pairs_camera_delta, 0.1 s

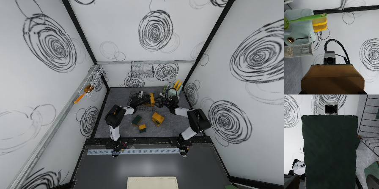R 129 69 805, -98 -14 13, 3 55 83, 92. L 89 26 831, 88 -41 22, -3 -53 -85, 53. Camera 889, 0 -64 -77

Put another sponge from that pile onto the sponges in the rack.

R: position x=-11 y=-11 z=+1 rotation rx=+0.0 ry=+0.5 rz=+0.9 grip=+1 | L: grip=-34
